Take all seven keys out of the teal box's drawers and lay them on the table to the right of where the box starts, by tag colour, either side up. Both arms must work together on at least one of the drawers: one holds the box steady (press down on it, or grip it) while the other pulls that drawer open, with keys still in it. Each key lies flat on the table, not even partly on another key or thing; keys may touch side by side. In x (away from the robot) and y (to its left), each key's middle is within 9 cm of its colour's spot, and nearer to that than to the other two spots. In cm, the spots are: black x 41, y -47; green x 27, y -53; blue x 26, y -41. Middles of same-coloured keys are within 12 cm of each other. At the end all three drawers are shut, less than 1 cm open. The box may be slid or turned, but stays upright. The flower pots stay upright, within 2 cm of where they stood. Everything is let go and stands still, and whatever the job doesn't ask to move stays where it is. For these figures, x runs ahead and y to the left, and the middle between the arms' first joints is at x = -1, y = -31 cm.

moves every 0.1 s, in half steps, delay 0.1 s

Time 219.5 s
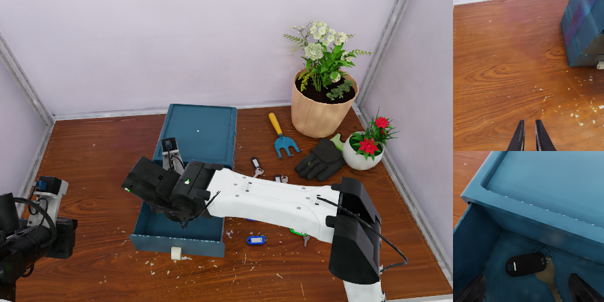C549 R472648351482571568597500525077 L420646326507570571599500490012

R499524506
R499520506
R501520506
R501520506
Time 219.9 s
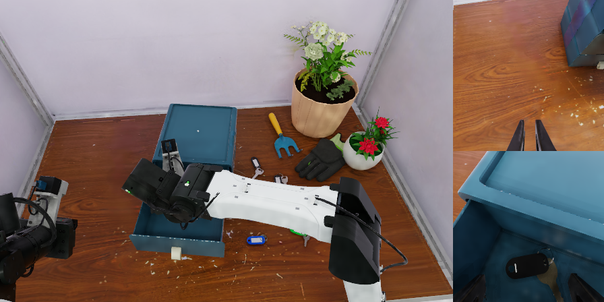C549 R472649351481571568597501525077 L420646326507570571599500490012

R503520506
R504520504499498494500
R504520504499498494500
R504520504499498494500
R504520504497498494500
R505520507497498494500
R504520504
R504520504
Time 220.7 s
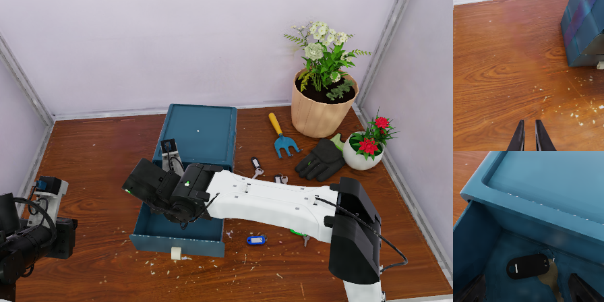C549 R472648351481571568597501526077 L420646326507570571599500490012

R504520504
R503528506
R503534508
R503542508
R503542508
R502542502
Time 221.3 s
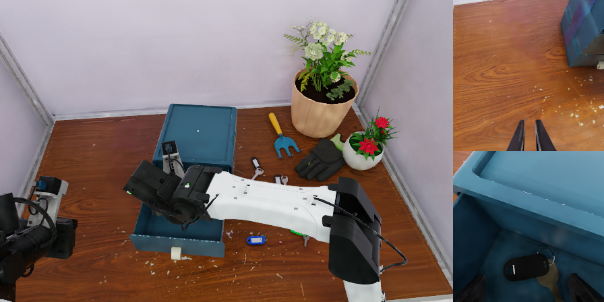C549 R472651351482571568597500526077 L420646326507570571599500490012

R502540496
R502534496
R505534492494498495500
R507534493493498493460
